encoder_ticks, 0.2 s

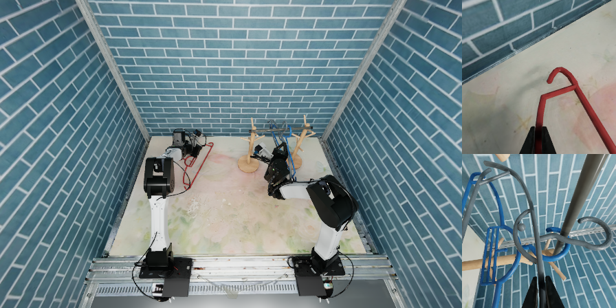R joints 30 107 50 70 55 -97, 458 -202 249, 89 -44 13, -15 0 99, 6. L joints 0 139 103 -6 30 24, 615 223 54, 64 -50 -59, -62 -79 0, 7. Camera -124 65 892, 63 -2 -77, -2 -100 2
2392,3261,2622,2847,2677,948,6,2052,3629,3218,1978,2391,2326,7

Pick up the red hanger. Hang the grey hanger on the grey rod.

2388,3285,2628,2856,2657,950,0,2052,3629,3218,1978,2390,2326,0
